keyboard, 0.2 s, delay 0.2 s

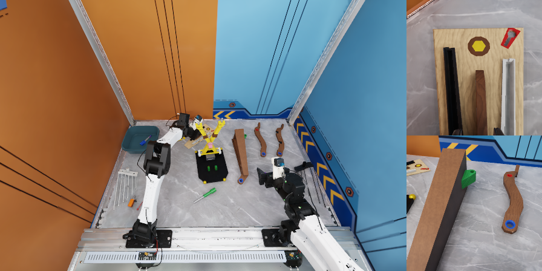R 306 734 404, -17 34 92, 98 -1 18, 94. L -48 834 726, 49 71 51, 72 0 -69, 25. Camera 876, -1 76 64, 100 1 0

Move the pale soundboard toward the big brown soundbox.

L> d2 f2 w2 x1
